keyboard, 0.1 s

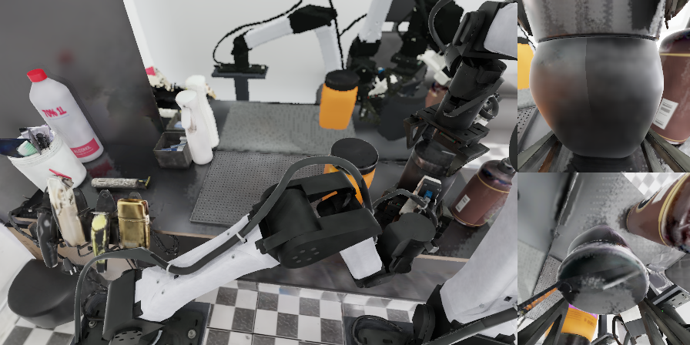R 330 388 402, 0 100 -1, 45 -1 -89, 89. L 341 498 391, 56 -1 83, 83 0 -56, 89. Camera 539, -3 72 69, 100 4 0

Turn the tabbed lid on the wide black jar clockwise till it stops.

R> z3 L> z3
